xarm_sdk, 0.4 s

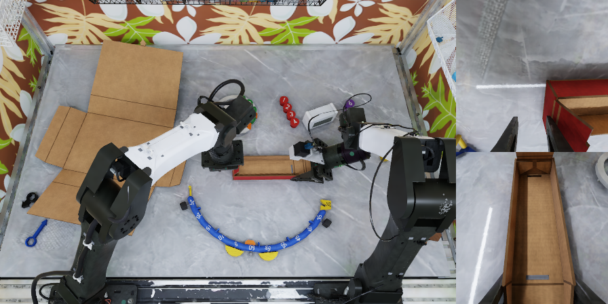R 328 -190 13, 0 76 -66, 100 1 0, 60. L 322 -1 34, -1 -10 -99, 4 -99 10, 26. Camera -4 -2 854, 41 -1 -91, -1 -100 0
right.set_servo_cartesian([328.4, -189.8, 13.4, 179.8, -49.1, 90.7])
right.set_gripper_position(543)
left.set_servo_cartesian([322.2, -1.3, 34.0, 174.2, 0.9, 2.0])
left.set_gripper_position(231)

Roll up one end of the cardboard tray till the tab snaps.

right.set_servo_cartesian([326.4, -186.8, 11.5, 178.9, -48.5, 92.8])
right.set_gripper_position(511)
left.set_servo_cartesian([321.5, -19.4, 17.2, 180.9, 0.0, 2.4])
left.set_gripper_position(195)
